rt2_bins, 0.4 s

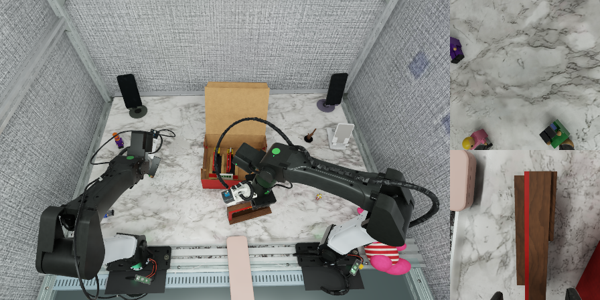R 144 -65 121, -5 16 -99, 97 25 -1, 39. L 317 314 96, 57 24 -79, -18 -90 -40, 48. Camera -144 30 856, 55 -1 -84, -2 -100 0

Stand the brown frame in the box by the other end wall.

0 129 128 128 128 128 128 151 151 163 126 112 100 150 129
